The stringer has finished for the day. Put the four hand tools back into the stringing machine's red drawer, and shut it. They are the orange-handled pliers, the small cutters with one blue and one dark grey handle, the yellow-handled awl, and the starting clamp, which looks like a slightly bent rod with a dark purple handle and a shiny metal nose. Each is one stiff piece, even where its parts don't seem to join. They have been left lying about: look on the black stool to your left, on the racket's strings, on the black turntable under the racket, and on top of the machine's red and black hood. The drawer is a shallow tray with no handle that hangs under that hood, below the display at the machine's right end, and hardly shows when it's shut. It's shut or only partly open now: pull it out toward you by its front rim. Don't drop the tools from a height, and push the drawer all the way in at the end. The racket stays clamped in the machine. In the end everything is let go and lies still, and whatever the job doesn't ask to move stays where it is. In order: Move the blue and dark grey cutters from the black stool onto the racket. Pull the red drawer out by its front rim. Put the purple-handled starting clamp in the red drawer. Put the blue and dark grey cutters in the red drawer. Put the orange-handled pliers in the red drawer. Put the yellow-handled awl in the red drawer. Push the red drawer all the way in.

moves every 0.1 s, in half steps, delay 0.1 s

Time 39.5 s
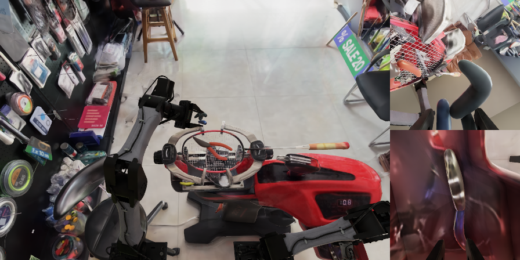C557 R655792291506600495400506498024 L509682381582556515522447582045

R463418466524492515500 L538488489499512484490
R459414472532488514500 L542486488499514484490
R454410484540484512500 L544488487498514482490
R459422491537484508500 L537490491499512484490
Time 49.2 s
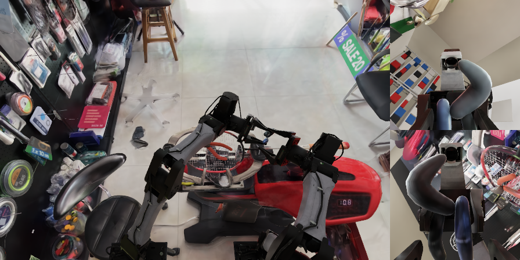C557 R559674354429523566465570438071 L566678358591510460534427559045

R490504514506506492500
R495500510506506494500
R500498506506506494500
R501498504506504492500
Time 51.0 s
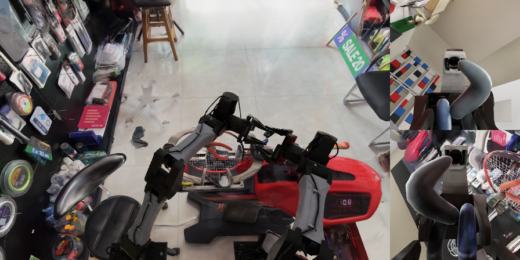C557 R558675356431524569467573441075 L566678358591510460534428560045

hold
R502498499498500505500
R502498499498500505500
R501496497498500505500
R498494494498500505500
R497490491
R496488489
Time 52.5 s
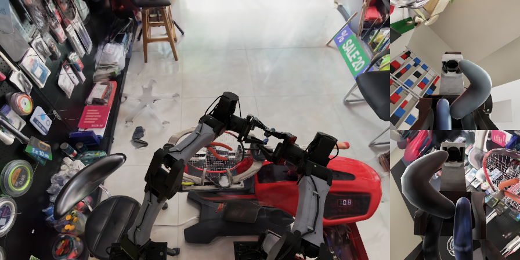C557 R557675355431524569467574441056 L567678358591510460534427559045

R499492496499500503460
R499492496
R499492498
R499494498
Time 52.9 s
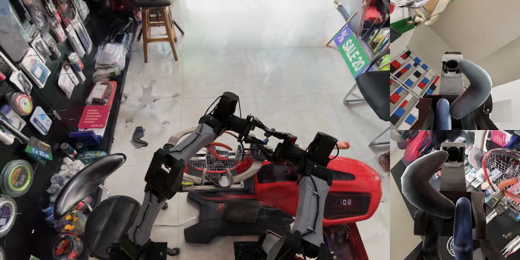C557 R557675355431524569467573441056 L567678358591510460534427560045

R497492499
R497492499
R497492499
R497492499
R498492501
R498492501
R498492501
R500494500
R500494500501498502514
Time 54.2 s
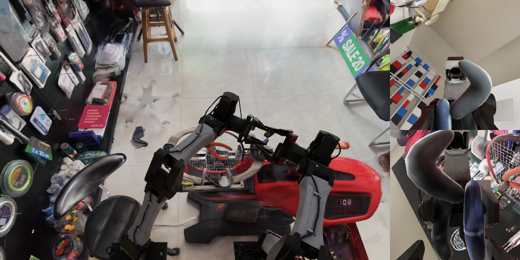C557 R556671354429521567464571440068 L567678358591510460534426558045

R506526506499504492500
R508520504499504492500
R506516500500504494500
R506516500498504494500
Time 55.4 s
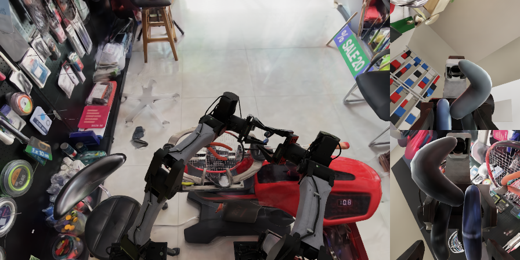C557 R557672354431523568466573441068 L567678358591510460534427559045

hold
hold
hold
hold
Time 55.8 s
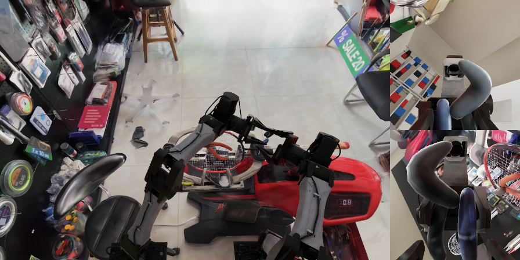C557 R557673354431524569466573441068 L567678358591510460534427559045

R498500501501498502460
R500500500501498502460
R500498500501498502460
R498500501499498503460
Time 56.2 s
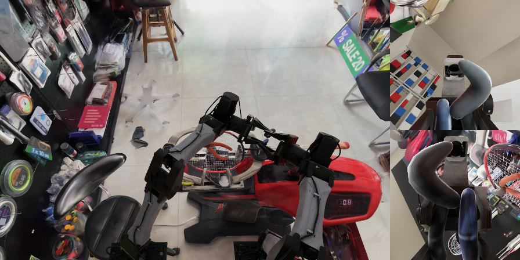C557 R557673354431524569466573441046 L567678358591510460534427559045

R498500501499498503460
R498500501499498503460
hold
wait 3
L500500500500500500526
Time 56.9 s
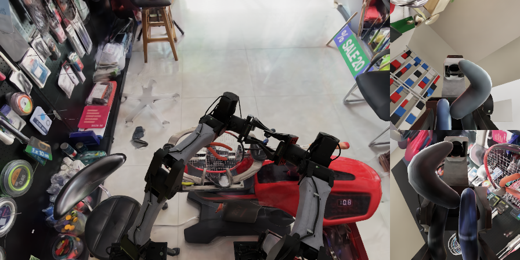C557 R557673354431524569466573441046 L567678358591510460534427559045

L500500500500500500526
L500500500500500500523
R500494500
R500492500
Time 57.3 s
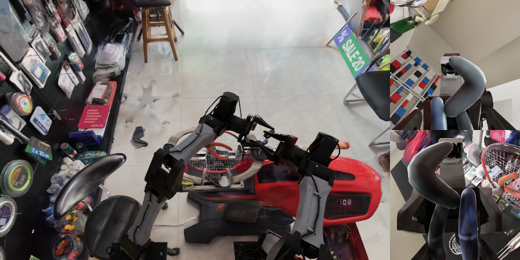C557 R557674354431524568465571439046 L567678358591510460534427559069

R500492500
R509490495 L489500504
R517490488 L482500508
R536490475501504497490 L461496516
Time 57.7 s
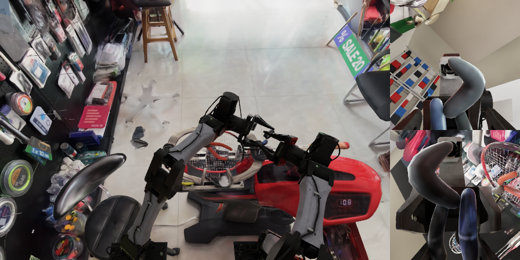C557 R558674354430524568465571439046 L567678358591510460534427559069

R550488466501506497490 L440494523
R560500458494512500490 L419484528501498502500
R560516454487514505490 L407470526505496502500
R544522457486512507490 L421462510506498500500
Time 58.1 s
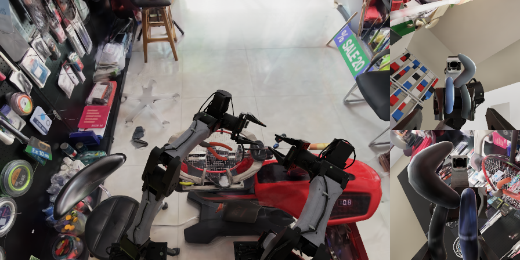C557 R567673349436525572461570441046 L559680364592512464534428561069

R541532458479514507490 L418450497513496502500
R541538458477518508490 L414444485519492506500
R536534464479516505490 L425444484519492506500
R539546465472518505490 L418446488525484510500
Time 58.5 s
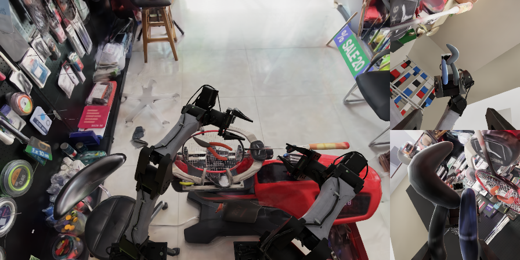C557 R576678344442529576451563439046 L548677367594517469533426559069

R538560464464518506490 L414454490528480514500
R535556467466518505490 L424470488522482516500
R536564462462518507490 L418480490521482518500
R538570457461518509490 L415490493522480520500
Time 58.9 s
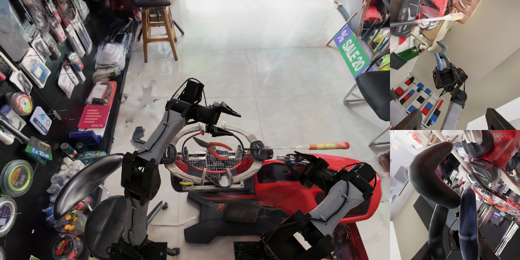C557 R583684340450537578444555438046 L536669367595525482531420551069

R534568458463516509490 L421500493517482519500
R536574456461516509490 L417492493519480519500
R534574452459518510490 L413484492523480517500
R531570455462516511490 L422486489519484517500
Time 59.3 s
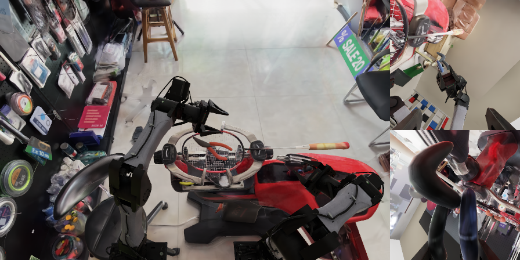C557 R591692335457547578436545438046 L525668368594535496533417546069

R532572453460516512490 L418484488521482518500
R535574450458518514490 L416484489524480519500
R530566453462516513490 L425490486519484519500
R535568450460518514490 L420484488522482520500
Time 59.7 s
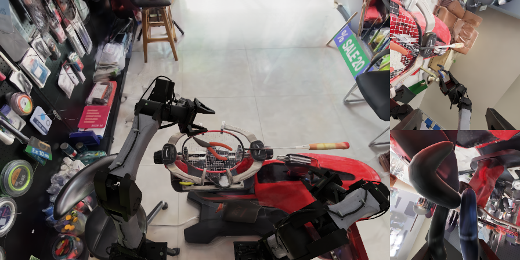C557 R599700330464556574430535438046 L513665368590542510535415540069

R540568450460518512490 L416484491524480521500
R537562455463518511490 L424490488519482519500
R543562453462518507490 L420486488522480520500
R551562453461520505490 L418484488524480521500
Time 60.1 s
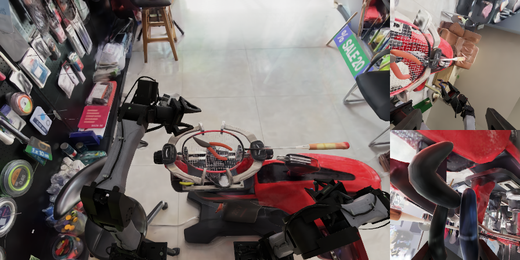C557 R605708324466565568423523440046 L501661368585547525538413533069

R550556455463518504490 L427490489520482521500
R556558455463520502490 L421486491522480522500
R560558454461522503490 L416486491523480524500
R555554456465520502490 L425492490519482523500
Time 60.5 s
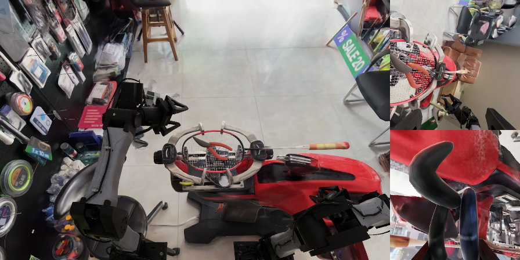C557 R611716319470573562418513445046 L490657368577550541542413527069

R558558453463522502490 L421488491521482524500
R558560448461522503490 L418488490522482526500
R555554451463522502490 L425492490517484524500
R558558448463524502490 L420490490517482526500
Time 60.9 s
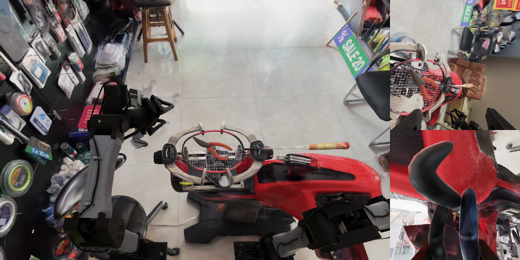C557 R619724314474580554413504451046 L477654368566551555548415521069

R558560446461524503490 L418490490520482527500
R554556449463522502490 L425492492517484524500
R556560447463524502490 L421488491517482526500
R557562444463526502490 L418486495519482530500
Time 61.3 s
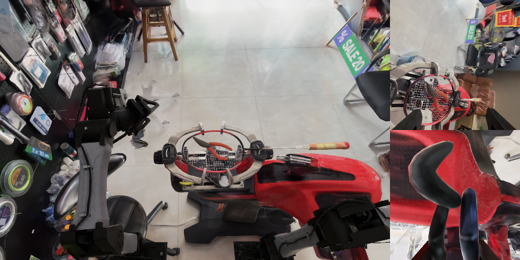C557 R627732309477586546409497460046 L465652368555552566555418519069

R554554448465524502490 L427488496517484526500
R555558445465526502490 L422486495518482528500
R556560442463526502490 L418482495519482531500
R551556444466524501490 L423482499519484530500
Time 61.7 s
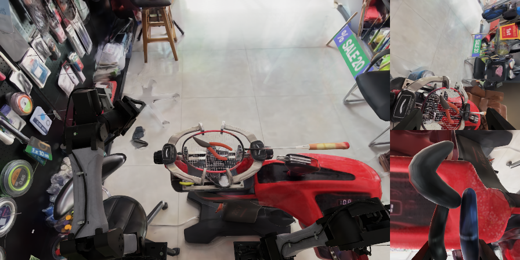C557 R634740304481590538405493470046 L454650368542552574561423519069

R552560442465526502490 L447484499514490523500
R553562439464528500490 L473488501512496515500
R551556444468526500490 L485490501508500512500
R553560439468528498490 L489490499508500510500
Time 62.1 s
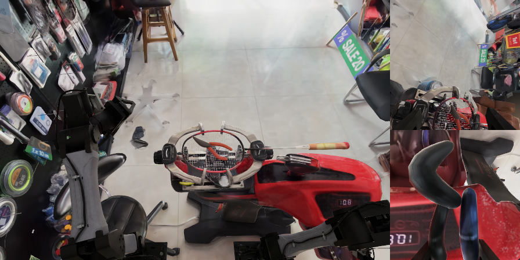C557 R641748299484594531402489481046 L447649368533552578566428520069

R554560437466528499490 L491492499507500508500
R549554441468526498490 L491490499506498506500
R551556438467528497490 L491490499506498506500
R552558436466530495490 L493492498506500504500
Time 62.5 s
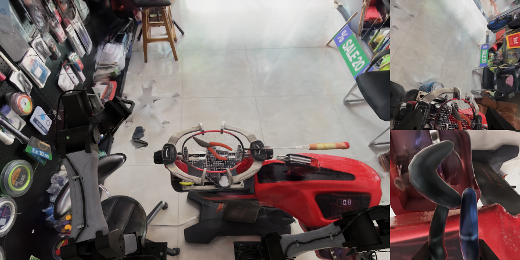C557 R649756294488596524401489493046 L446649368532552579568429519069

R549554439468526494490 L496496499
R552558436468528494490
R555560432468530492490
R550552436470528491490
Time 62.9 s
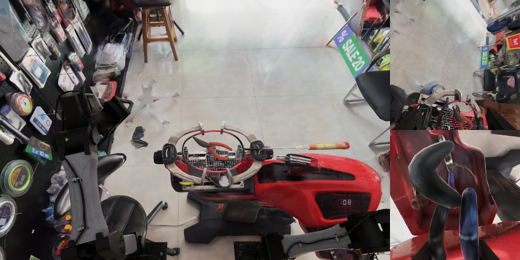C557 R656764289493598517400492504046 L445648368531551580569430518069

R549558434471528491490
R547564435471528491490
R545560440473524490490
R538570445474522492490
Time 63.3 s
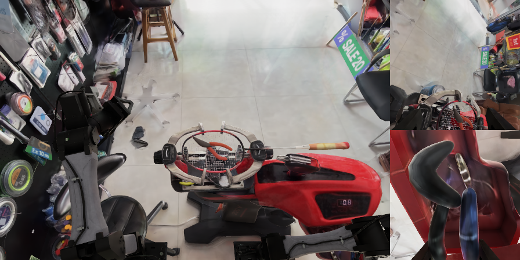C557 R663772284499599511401497516046 L445648368531551580569430518069

R533576448474520492490
R529570454477518493490
R517578458479514495490
R512574462482512498490
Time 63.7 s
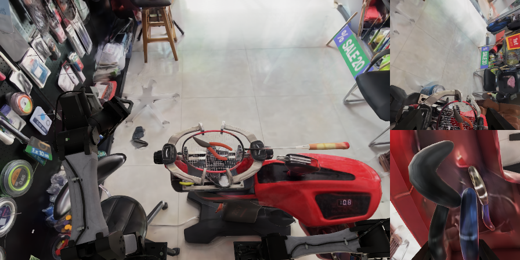C557 R667783281502600506402501522046 L445648368531551580569430518069

R511574464484510497490
R508552468484508497490
R505544466484508497490
R506538468485508499490
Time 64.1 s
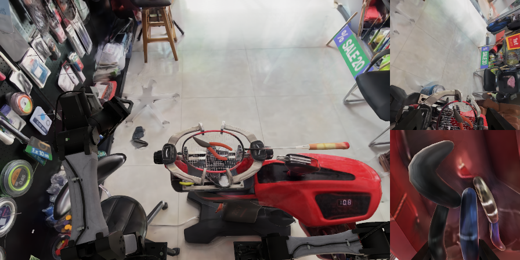C557 R667792280503600506403502523046 L445648368531551580569430518069

R504542469483508500490
R498544469484506501490
R495538468484506501490
R498532469484506501490
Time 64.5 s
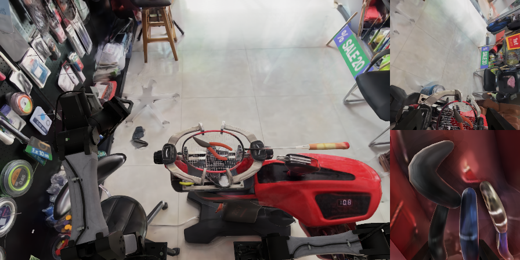C557 R668797279504600506403503523046 L445648368531551580569430518069

R500530468484506501490
R496534470486506503490
R492538471486506503490
R488536472487506505490
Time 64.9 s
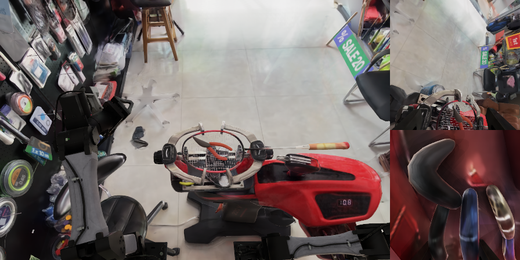C557 R669798279505600504403504524046 L445648368531551580569430517069

R485532474487506505490
R483530474487506506490
R481530475489506506490
R481530475489506506490
